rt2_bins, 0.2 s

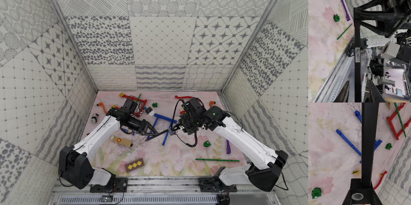R 247 -96 243, 36 28 -89, 80 40 45, 27. L 192 51 259, -26 -90 -36, -35 -26 90, 31. Camera -118 57 881, 64 -1 -77, 0 -100 0

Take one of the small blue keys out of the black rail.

0 128 128 128 128 128 128 255 128 124 127 129 127 128 182
